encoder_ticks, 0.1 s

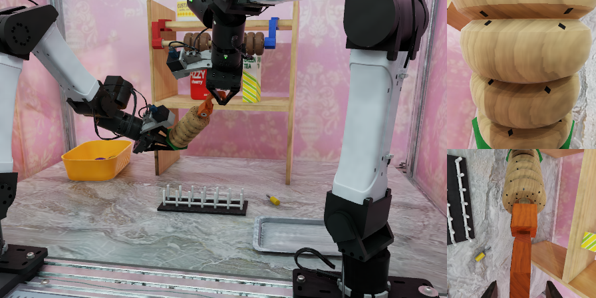R joints 51 86 87 -55 23 -52, 293 -56 271, 64 16 -75, 76 3 65, 40. L joints -12 105 58 10 44 75, 420 99 124, 41 -79 -44, -75 -2 -66, 20. Camera -508 -185 358, 96 15 -25, 16 -99 0
2623,3028,3042,1417,2308,1455,40,1917,3243,2707,2159,2547,2905,20

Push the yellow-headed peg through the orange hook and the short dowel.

2551,2915,2931,1466,2222,1560,40,1917,3243,2707,2159,2547,2905,8
